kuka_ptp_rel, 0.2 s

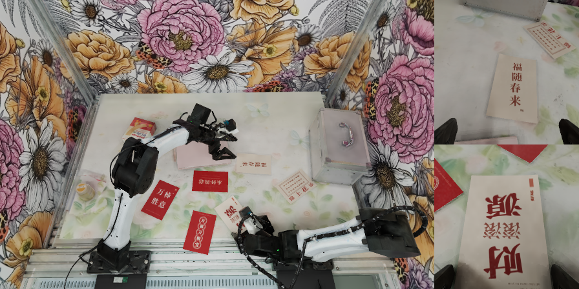R joints 87 57 4 -4 33 42, 107 -120 15, 58 43 -69, 57 -82 -3, 95. L joints -30 131 99 -23 48 38, 401 -84 99, -5 -83 -55, -99 -2 12, 94. Camera -150 -13 966, 54 -1 -84, -2 -100 0

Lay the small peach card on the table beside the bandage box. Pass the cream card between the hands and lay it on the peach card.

R: PTP_REL {A1 -0.22, A2 2.25, A3 -0.64, A4 2.88, A5 -0.04, A6 -0.22}
L: PTP_REL {A1 -2.27, A2 2.83, A3 4.43, A4 -3.20, A5 -3.53, A6 1.42}
L: GRIP(95.4)
